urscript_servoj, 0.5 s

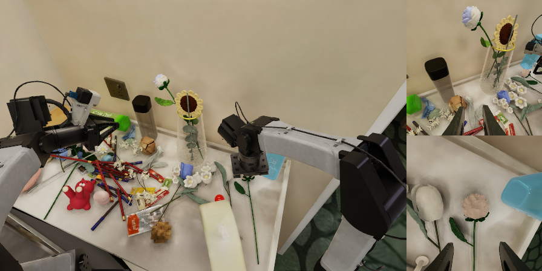R joints 37 100 74 -57 16 33, 300 -142 87, 26 -16 -95, 3 -98 17, 55. L joints 15 68 54 -20 55 27, 340 257 260, 67 -67 -32, -70 -71 4, 24. Camera -119 1 704, 68 0 -73, 1 -100 0
servoj([0.6408, 1.7479, 1.2927, -0.9997, 0.2797, 0.5737]) # right
rq_move(104) # right
servoj([0.2536, 1.1892, 0.9360, -0.3462, 0.9574, 0.4716]) # left
rq_move(190) # left

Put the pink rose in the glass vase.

servoj([0.6094, 1.8043, 1.3446, -0.9979, 0.2668, 0.5658]) # right
rq_move(105) # right
servoj([0.2555, 1.1892, 0.9418, -0.3438, 0.9653, 0.4755]) # left
rq_move(189) # left
